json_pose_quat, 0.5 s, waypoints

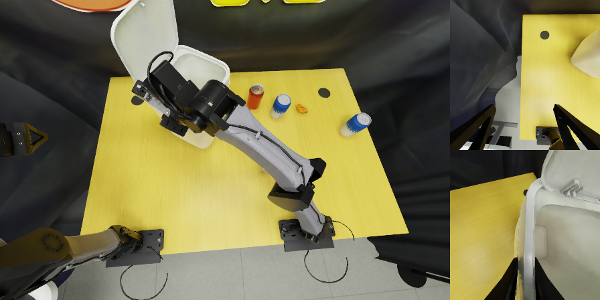R 348 120 270, 51 40 -77, 82 -50 28, 22. L 272 474 311, 48 2 -87, 1 -100 -2, 92. Camera 58 7 717, 35 -5 -94, -7 -100 3
{"right": {"position": [0.348, 0.120, 0.270], "rotation": [0.036, -0.797, -0.498, -0.340], "gripper": 0.022}, "left": {"position": [0.272, 0.474, 0.311], "rotation": [0.010, -0.968, -0.005, -0.250], "gripper": 0.092}}

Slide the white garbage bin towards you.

{"right": {"position": [0.325, 0.109, 0.307], "rotation": [0.013, -0.788, -0.507, -0.350], "gripper": 0.000}}
